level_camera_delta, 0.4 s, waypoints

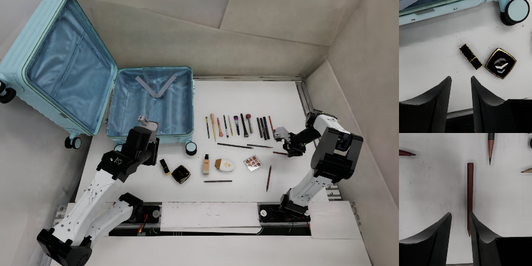R 413 921 434, -41 91 -1, 15 8 98, 26. L -190 781 362, 15 75 64, 98 0 -22, 28. Camera 965, 0 86 51, 100 0 0

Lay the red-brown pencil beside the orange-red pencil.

R498495513507500502499 L481496502501494501501
